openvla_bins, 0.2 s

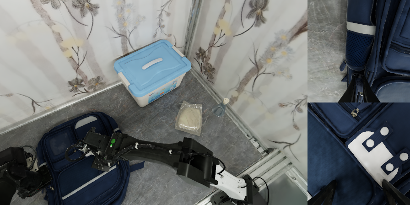R -221 224 719, -44 37 82, 19 -85 49, 85. L -428 319 665, -5 47 88, 79 -52 33, 14. Camera 787, 0 -50 -87

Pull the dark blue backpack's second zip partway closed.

128 128 128 128 128 128 226 137 144 119 128 128 129 24
